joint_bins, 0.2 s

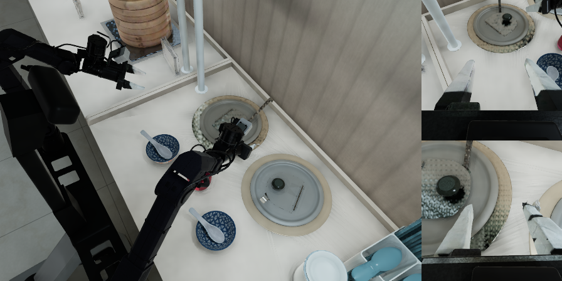R joints 21 131 -82 -24 -7 0, 563 -146 58, 82 20 -53, 24 -97 1, 62. L joints -13 81 -42 -21 -19 11, 359 192 207, 74 -52 -42, -58 -82 0, 63. Camera 113 -559 920, 33 47 -82, 81 -59 -1

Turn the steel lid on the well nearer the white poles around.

128 133 117 134 153 114 160 128 128 128 128 128 128 159
